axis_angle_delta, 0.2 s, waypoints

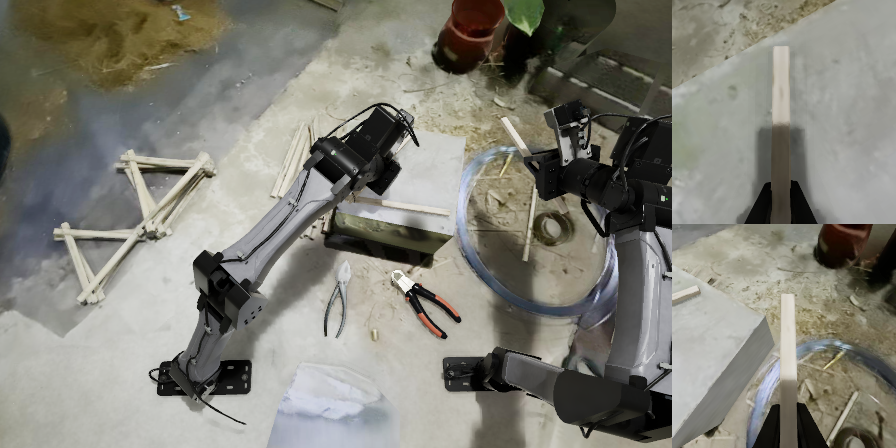R 379 -336 274, 65 25 -71, 34 -94 -1, 12. L 411 -72 187, 40 -35 -85, -66 -75 0, 12. Camera 68 23 894, 30 0 -95, -1 -100 0

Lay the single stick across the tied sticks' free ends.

right position: 0.0 0.0 0.0; rotation: -0.49 -0.86 0.13 0.9; gripper: 0.0
left position: 0.1 0.0 -0.4; rotation: -0.13 -0.91 0.40 0.6; gripper: 0.0
